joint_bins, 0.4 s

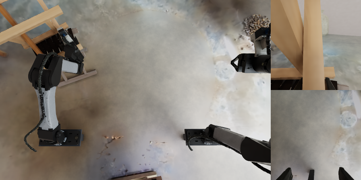R joints -13 76 97 -82 -7 -11, 276 -423 616, 50 1 -87, 0 -100 -1, 66. L joints -8 143 73 79 -43 9, 576 410 405, 82 57 12, 57 -82 -4, 29. Camera 0 -2 1138, 30 -1 -95, 0 -100 1

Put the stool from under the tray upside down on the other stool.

128 128 128 128 128 128 180 128 121 133 140 128 137 179
